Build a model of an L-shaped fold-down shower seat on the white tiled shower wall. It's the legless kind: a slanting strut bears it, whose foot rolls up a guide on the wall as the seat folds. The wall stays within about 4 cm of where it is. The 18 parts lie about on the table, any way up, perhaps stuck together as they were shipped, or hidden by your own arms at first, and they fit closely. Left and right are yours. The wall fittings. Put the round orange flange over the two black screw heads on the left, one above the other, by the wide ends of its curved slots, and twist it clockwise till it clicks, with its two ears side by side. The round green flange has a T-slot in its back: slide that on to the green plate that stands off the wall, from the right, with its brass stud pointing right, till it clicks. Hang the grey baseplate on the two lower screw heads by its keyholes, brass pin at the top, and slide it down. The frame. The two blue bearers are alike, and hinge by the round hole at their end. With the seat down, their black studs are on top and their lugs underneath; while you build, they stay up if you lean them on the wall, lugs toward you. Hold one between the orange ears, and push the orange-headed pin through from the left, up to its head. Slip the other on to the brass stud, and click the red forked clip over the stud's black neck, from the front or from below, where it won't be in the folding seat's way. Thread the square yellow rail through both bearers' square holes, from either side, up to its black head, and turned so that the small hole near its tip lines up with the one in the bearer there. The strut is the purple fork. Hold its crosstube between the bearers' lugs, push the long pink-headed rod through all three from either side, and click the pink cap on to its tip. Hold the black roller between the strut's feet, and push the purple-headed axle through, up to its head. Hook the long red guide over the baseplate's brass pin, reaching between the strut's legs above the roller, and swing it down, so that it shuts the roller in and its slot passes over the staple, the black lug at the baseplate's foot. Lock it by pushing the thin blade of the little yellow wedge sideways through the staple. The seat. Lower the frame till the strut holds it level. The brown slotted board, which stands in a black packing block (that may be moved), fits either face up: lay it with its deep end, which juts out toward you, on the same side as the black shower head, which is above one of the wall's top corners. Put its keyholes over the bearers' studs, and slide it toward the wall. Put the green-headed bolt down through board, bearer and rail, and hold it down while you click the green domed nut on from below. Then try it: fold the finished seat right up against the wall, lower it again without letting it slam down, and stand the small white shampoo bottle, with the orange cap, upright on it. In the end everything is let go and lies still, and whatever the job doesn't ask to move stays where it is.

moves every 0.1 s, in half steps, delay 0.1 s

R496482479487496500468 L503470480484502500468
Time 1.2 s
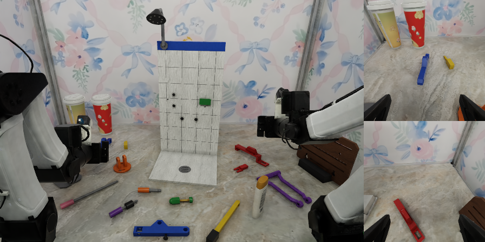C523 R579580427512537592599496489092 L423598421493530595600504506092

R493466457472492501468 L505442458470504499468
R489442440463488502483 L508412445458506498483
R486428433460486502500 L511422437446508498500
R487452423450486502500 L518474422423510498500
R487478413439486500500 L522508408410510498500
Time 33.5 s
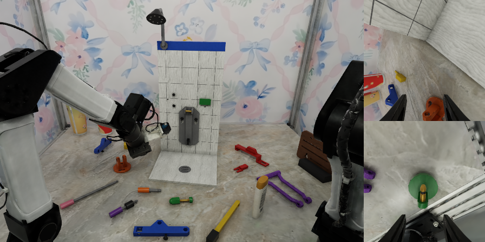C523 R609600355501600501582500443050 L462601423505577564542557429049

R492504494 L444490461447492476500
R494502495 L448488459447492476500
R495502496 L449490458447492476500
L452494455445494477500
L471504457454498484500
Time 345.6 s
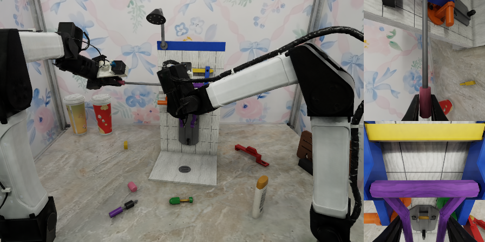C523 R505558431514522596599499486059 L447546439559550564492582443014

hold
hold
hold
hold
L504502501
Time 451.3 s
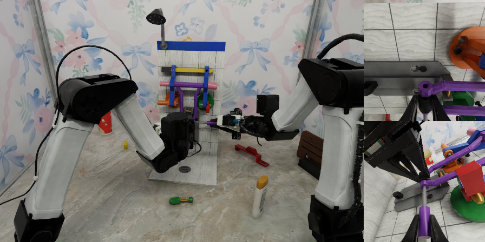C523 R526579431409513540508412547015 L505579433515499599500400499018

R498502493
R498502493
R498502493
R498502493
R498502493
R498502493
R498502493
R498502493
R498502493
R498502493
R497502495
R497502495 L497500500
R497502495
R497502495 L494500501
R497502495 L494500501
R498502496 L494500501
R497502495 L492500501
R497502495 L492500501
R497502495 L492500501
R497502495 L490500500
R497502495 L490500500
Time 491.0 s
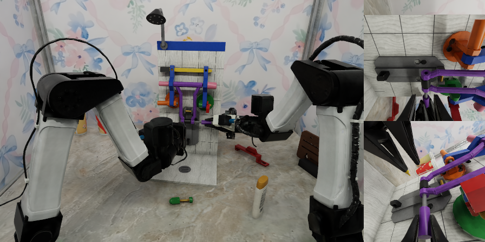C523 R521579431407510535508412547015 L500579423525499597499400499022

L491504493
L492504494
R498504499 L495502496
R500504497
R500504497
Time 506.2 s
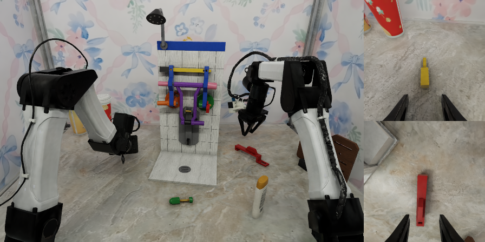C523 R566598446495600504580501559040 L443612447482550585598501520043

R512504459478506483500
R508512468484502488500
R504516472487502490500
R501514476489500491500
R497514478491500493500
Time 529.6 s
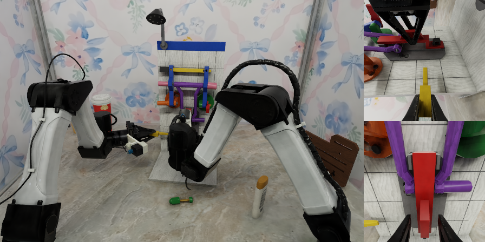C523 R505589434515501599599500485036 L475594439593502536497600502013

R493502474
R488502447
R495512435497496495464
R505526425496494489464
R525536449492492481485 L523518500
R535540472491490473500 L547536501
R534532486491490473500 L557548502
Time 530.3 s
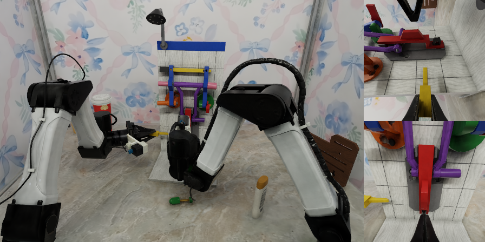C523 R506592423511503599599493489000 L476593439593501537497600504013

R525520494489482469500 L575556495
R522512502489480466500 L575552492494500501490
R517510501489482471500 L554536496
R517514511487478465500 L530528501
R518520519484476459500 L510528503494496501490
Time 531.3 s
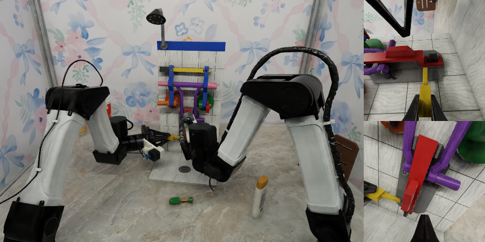C523 R512591428495512599594466509000 L489599438593501536497600504013

R504522518493494489500 L501518498
R502518517495496491500 L501506498
R499518517496496492500 L501498498
R501518518496496492500
R501520511495496493500
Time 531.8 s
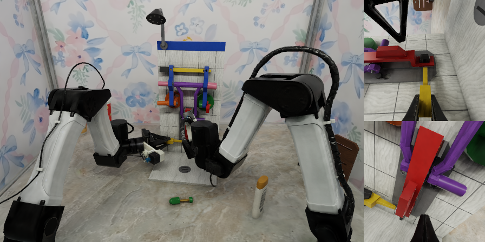C523 R513591432493512599593464511000 L489601438593502537497600502013

R501524506495498493500
R499524502495498493500
R499522502495498493500
R499522502495498493500
R500522500497500495500
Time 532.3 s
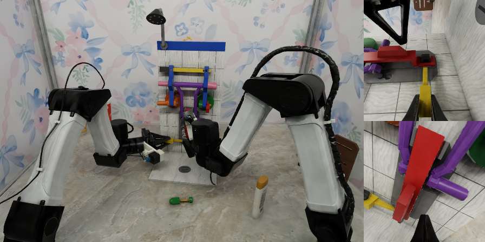C523 R513591433492513599592463512000 L489601438593502537497600502013

R502520501
R502518501
R502514501
R502506501
hold
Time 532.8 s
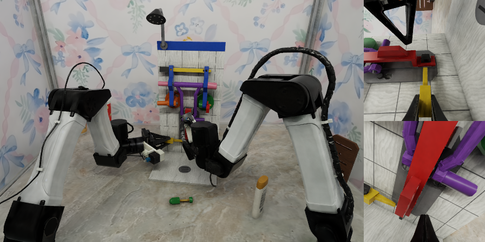C523 R513594433492515599591462513000 L489601438593502537497600502013

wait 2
R502500514 L510504497
R503500525 L518506496
R503498525 L518506496
R500500523 L515504497
R495502519 L508504499
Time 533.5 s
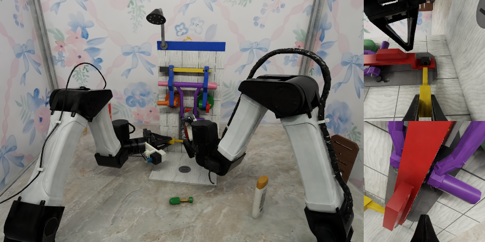C523 R514593437494514599592462511000 L491601438593502536497600502013

R494504518 L504502501
R495504516
R500502513 L503502500
R504502511498500499500 L503502500
R505502509
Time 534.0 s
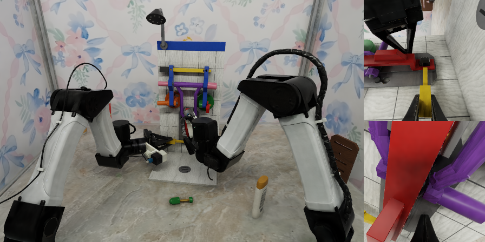C523 R514593440494513599592463511000 L491602438593502537497600502013

R505502507
R505502507
R505502507
R505502507
R505502507
R505502507
R505502507
R505502507
R505502507 L506498499
R505502507 L508496499
R505502507 L508498499
R505502507 L506498499
R505502507
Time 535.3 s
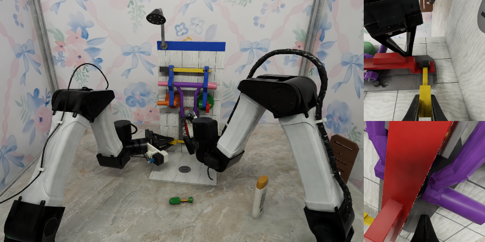C523 R514593440494513599592463511000 L492602437593502536497600502013

R505502507
R505502507
R505502507
R505502507
R505502507
R505502507 L503498500
R505502507 L508498499
R505502507 L514498498
R505502507 L518498499
R505502507 L518498499
R505502507 L517500501
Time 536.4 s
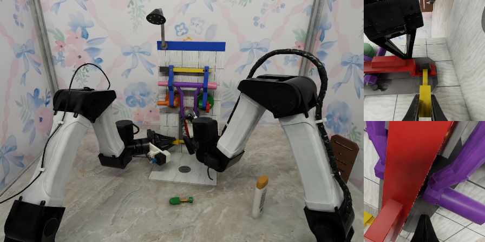C523 R514593440494513599592463511000 L495602437593502536497600502013

R505502507 L516498502
R505502507 L514500501
R505502507 L510500500
R505502507 L504500501
R505502507
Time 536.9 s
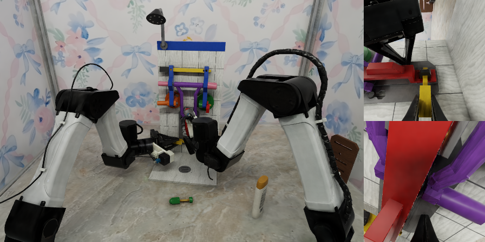C523 R514593440494513599592463511000 L497602437593503537496600502013

R505502507
R505502507
R505502507
R505502507
R505502507
R505502507 L507500501
R505502507 L513500500
R505502507 L522500494500502500490
R505502507 L526500490500504500490
R505502507 L523500490
R505502507 L523500487500506500490
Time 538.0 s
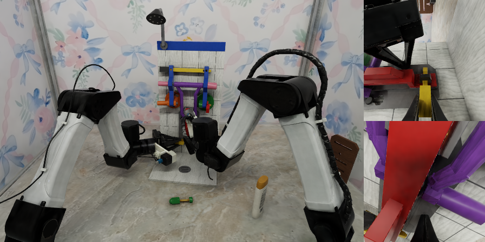C523 R514593440494513599592463511000 L499602437593502536497600502013

R505502507 L521500486500506500490
R505502507 L517500485500506500490
R505502507 L516500487500506500490
R505502507 L509500492500504500490
R505502507 L504500495500502500490
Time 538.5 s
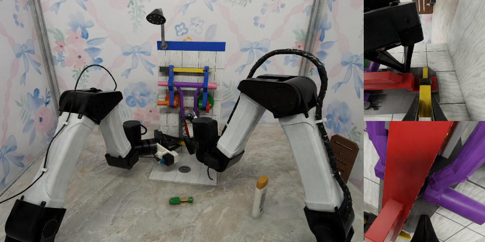C523 R514593440494513599592463511000 L500602437593502536497600502013

R505502507 L500500500500500500490
R505502507 L498500503500498500490
R505502507 L498500503
R505502507
R505502507
R505502507
R505502507
R505502507
R505502507
R505502507
R505502507 L502500501
R505502507 L504500501
R505502507 L507500501
R505502507 L510500500
R505502507 L510500500
R505502507 L508500499
R505502507 L508500499
R505502507 L508500499
R505502507 L508500499
R505502507 L508500499
R505502507 L500500500
R505502507
R505502507 L498500499
R505502507
R505502507 L498500499500500500514
R505502507 L498500499500500500508
R505502507 L498500499500500500506
R505502507 L497500498
R505502507 L494502498
R505502507 L494502498
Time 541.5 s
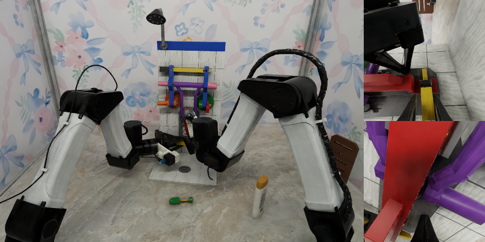C523 R514593440494513599592463511000 L501602437593502537497600502021

R505502507 L496502499
R505502507 L497502498
R505502507
R505502507
R505502507
R505502507
R505502507
R505502507
R505502507
R505502507
R505502507
R505502507
R505502507
R497504485498498499500 L498500503500500500515
R488506463497496498500 L493500505500498500515
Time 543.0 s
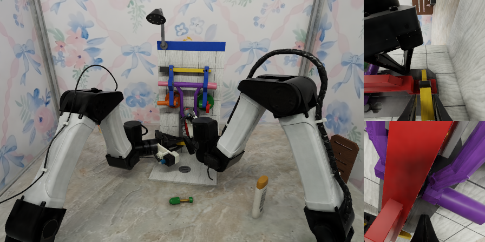C523 R514593440494513599592463511000 L501602436593502536497600502028

R493504434494496498538 L471502505500498500508
R502502410490498497538 L446502504
R501490417493498499524 L446502504
R516472421491502505500 L444484507503500500508
R535474423485504506500 L449466506504502498508
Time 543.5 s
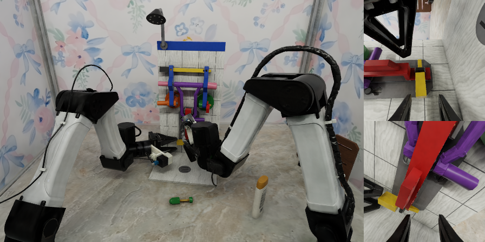C523 R514593430492519598591460515038 L493604437592503538497600499039

R547484415479504504500 L451458504
R558484423475504503500 L441436507
R572492434470506499500 L440420509
R584500441464506497500 L438412507
R588506447462504496500 L443410504
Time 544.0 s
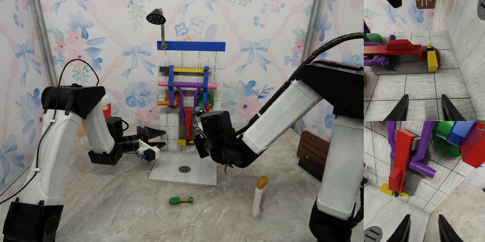C523 R524584419493529595593466517038 L482595439592501538498600502043

R594516452458502495500 L450412499496502499500
R591524449455500493500 L455414495493502499500
R586526448455496493500 L466412491493502499500
R581520449454496494500 L473410489491502498500
R577508454457494497500 L481406488491500498500
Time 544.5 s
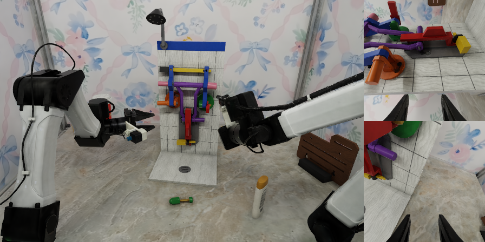C523 R544582414499548587593468519038 L474578439593500538498600503043

R571496454460494499500 L488402486493500499500
R570492453462492500500 L492398484494500498500
R567494451460492499500 L498396483
R539502457468490498500 L497424490
R538502458468488498500 L498424486
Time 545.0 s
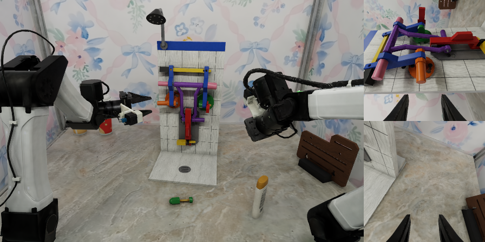C523 R561577410502565576594474520038 L473562435593500537500600502043

R546502457467488500500 L499420479494498498500
R564490461466492501500 L499404472
R570484463466492501500 L513406480
R564490464463488502500 L528424494
R560502466460486502500 L536450506
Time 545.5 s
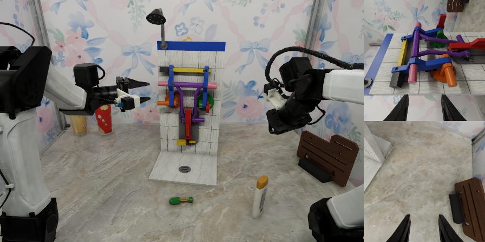C523 R577573407504577564595478521038 L474548431593499536500600502043

R558512469459484503500 L528470507494496501500
R557512473461484505500 L512476507496494499500
R557510476462486506500 L499478507498494499500
R556508480462486506500 L498476506
R556508483462486506500 L499476504
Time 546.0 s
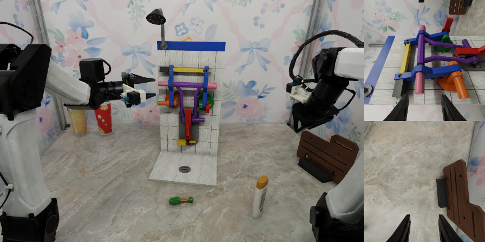C523 R596573406503589545596484524038 L477548431593500536500600499043

R555510485465486506500 L499476504
R555510485464488507500 L500478503
R555510485464490507500 L500482500
R550506486465490506500 L501486498
R528508481472490506500 L502490497
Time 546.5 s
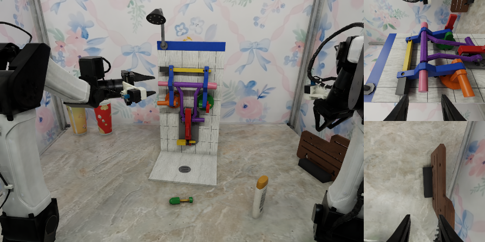C523 R613574409502596527596490527038 L477546432593500538501600499043

R519506476473492505500 L501496498
R514504476475492506500
R519504479476494504500
R516506480478496506500
R507508478479496504500
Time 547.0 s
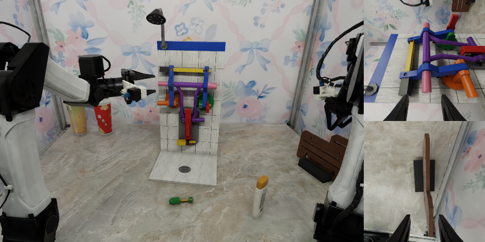C523 R621574409501598518595494529038 L477545432593500538501600499043

R502506478481496505500
R499504479483496505500
R499504482483496505500
R499504482483496505500
R498504483483496505500
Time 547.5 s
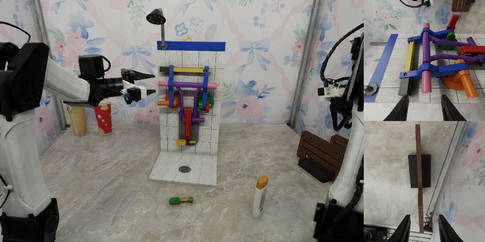C523 R625574409501599512595495530038 L477545432593500538501600499043

R492506481486498504500
R488506480488498506500
R483504479489496504500
R484504482491496505500
R482504484491496505500
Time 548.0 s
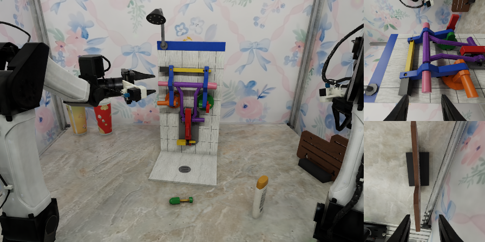C523 R626574409501599510595496530038 L477545432593500538501600499043

R484504485491498505500
R486504486492498504500
R489502491495498503500
R492502497
R496502499
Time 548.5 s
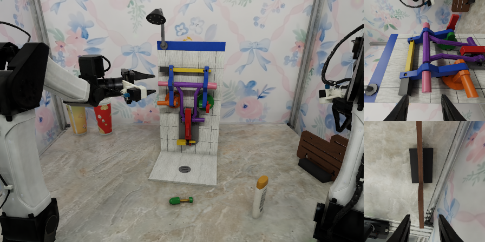C523 R625574407499600506595499530038 L477545432593500538501600499043

hold
hold
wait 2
R493512505492498497500 L512502507
R487524507484496495500 L523504516
R488534506478496493500 L532502520
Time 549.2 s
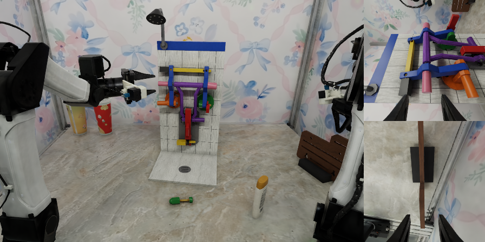C523 R624576407499600503595500532038 L478544432593499537501600500043

R493534502478498493500 L533506523
R502524497483502492500 L524510521
R505516494489504491500 L515512517
R504514495492504494500 L507512513
R501516496494504495500 L504512514
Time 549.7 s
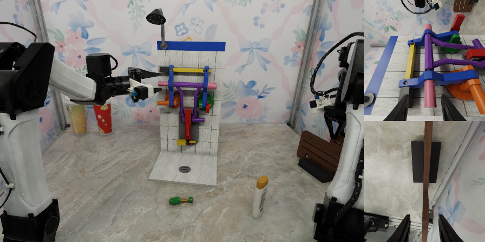C523 R623581408502600493594500534038 L483544434593499537501600501043

R501522496492504497500 L504512511
R498522496494504498500 L504512511
R498524496494502498500 L509512512
R497522498 L511510511
R498518499 L509508507
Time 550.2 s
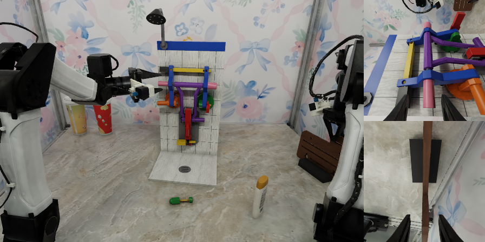C523 R623583408503600491594500534038 L483545435593499537501600500043

R498514499 L505504504
R497512498 L502504504
R497512498 L502504504
R497508498 L500504503
L502506501
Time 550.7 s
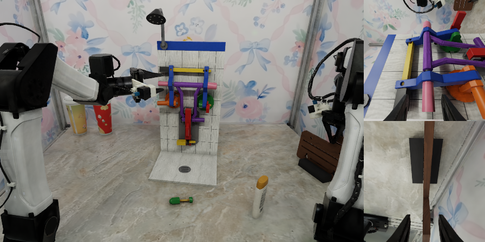C523 R623585408504599490594500533038 L484544435593499538501600500043

L502506501
L502504501
hold
hold
hold
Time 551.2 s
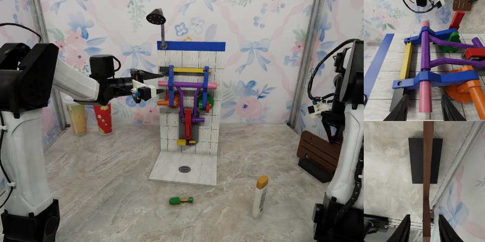C523 R623585408504599490594500533038 L484545436593500538501600499043

hold
R500500500500500500462
R500500500500500500462
R500500500500500500485
R498500499500500500493
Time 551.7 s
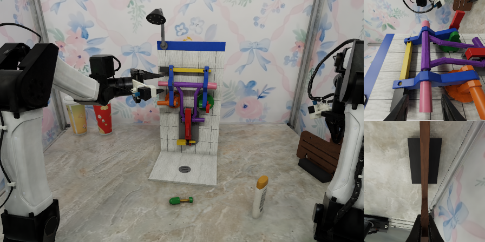C523 R623585408504599490595499532008 L484545436593500538500600499043

R498500499500500500493
R498500499500500500493
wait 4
L498500499502500501495
L500500500502500501495
L500500500502500501495
L498500499500500500495
L500500500500500500495
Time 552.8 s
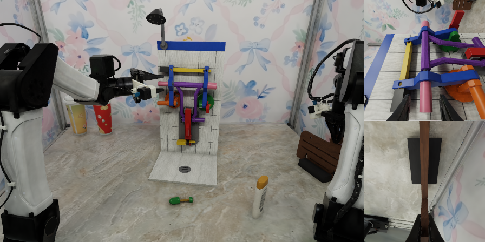C523 R623585408504599490595499532008 L484545436593500538500600500036

L498500499500500500495
L498500499500500500495
L500500500500500500495
L501500498500500500495
L500500500500500500495
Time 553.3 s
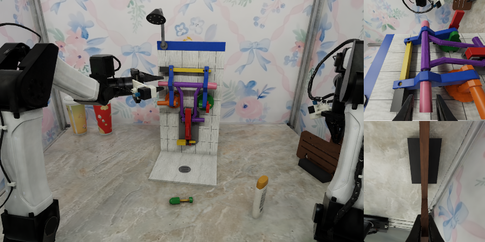C523 R623585408504599490595499532008 L484545436593500538500600500027

L500500500500500500495
L500500500500500500495
L500500500500500500495
L500500500500500500495
L500500500500500500495
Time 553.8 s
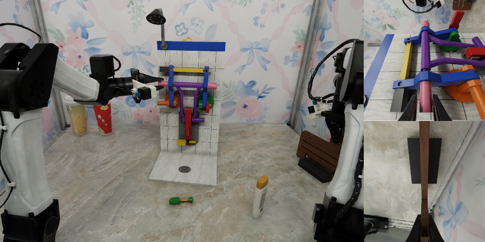C523 R623585408504599490595499532008 L484545436593500538500600500018

L500500500500500500495
L500500500500500500495
L500500500500500500495
L500500500500500500495
L500500500500500500509
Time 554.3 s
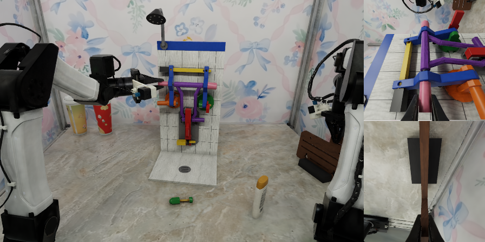C523 R623585408504599490595499532008 L484545436593500538500600500015

hold
hold
hold
R500500497499500502521
R500500497499500502521
R500500500500500500516
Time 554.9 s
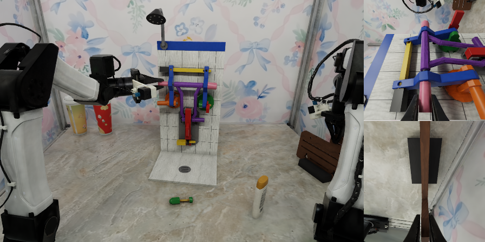C523 R623586407504599489595500532027 L484545436593500538500600500015

R502496501
R502496501
R502496501
R502496501
R502496501
R504470501509500502500
R504446501516502505500
R503424502531500509500
R500408503543500513500
R469416507544490519473
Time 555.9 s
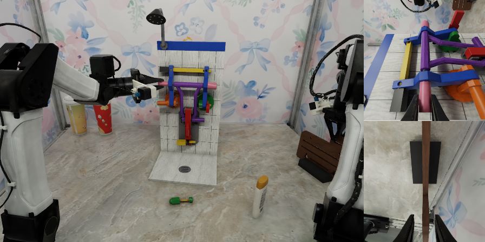C523 R623580408501600497595500532028 L484545436593500538500600500015

R440428519538480522473
R434452522528476522490
R421464527524472524500
R413464526525470527500
R423462521523474523500
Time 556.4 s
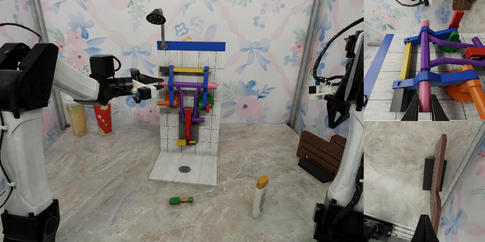C523 R614572411488598513590506543000 L484545436593500538500600500015

R417458519524474524500
R412458518525472527500
R422464515523474523500
R416464516523472526500
R411462516523472529500
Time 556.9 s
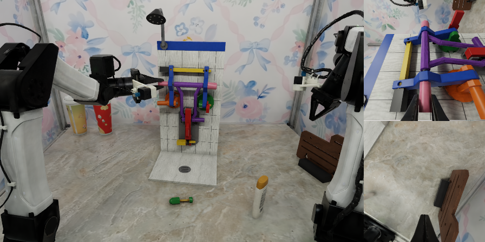C523 R600567414473594520581511558000 L484545436593500538500600500015

R420464514521476524500
R415462514522474527500
R412460515523472529500
R423462513523474526500
R418460514525472527500
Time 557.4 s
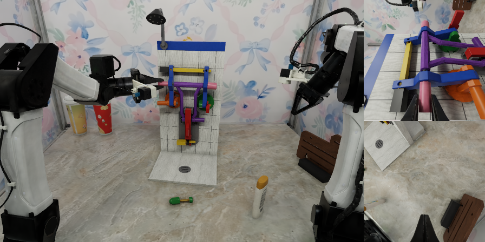C523 R586564417457587522569515571000 L484545436593500538500600500015

R412456518526472528500
R424458516525476527500
R418456517526474528500
R416454520528472529500
R424458519526476525500
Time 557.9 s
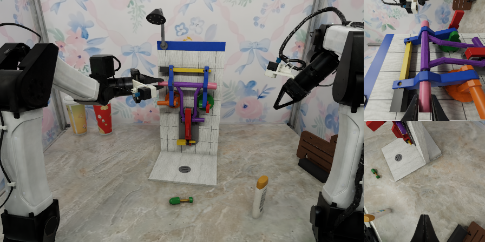C523 R572560420442579522554516582000 L484545436593500538500600500015

R420456521526474528500
R417454524528472529500
R429458523525476527500
R423456526525474530500
R420456531527472531500
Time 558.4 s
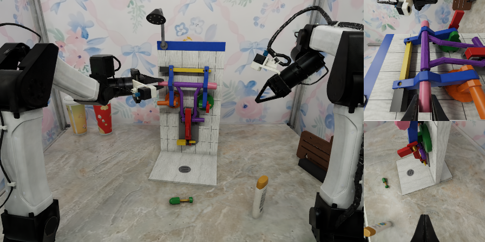C523 R557555422430568520539513591000 L484545436593500538500600500015

R429460528523476529500
R426460526523474529500
R432458525523476529500
R433458527523476529500
R448464520520482523500
